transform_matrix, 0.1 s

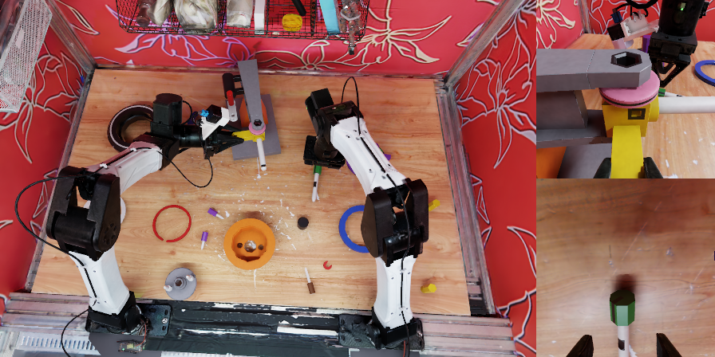R 414 -156 60, 5 0 -100, -12 -99 -1, 45. L 448 65 127, 19 -94 -27, -98 -20 0, 20. Camera 24 -38 890, 38 2 -93, 5 -100 -1
right matrix: 0.991 -0.123 0.048 0.414 -0.123 -0.992 0.004 -0.156 0.047 -0.010 -0.999 0.060; gripper: 0.045
left matrix: 0.056 -0.979 0.194 0.448 -0.264 -0.202 -0.943 0.065 0.963 0.001 -0.270 0.127; gripper: 0.020

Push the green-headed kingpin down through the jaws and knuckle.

right matrix: 0.991 -0.123 0.051 0.414 -0.124 -0.992 0.005 -0.155 0.051 -0.011 -0.999 0.060; gripper: 0.044
left matrix: 0.056 -0.980 0.193 0.448 -0.264 -0.201 -0.943 0.065 0.963 0.001 -0.270 0.128; gripper: 0.000
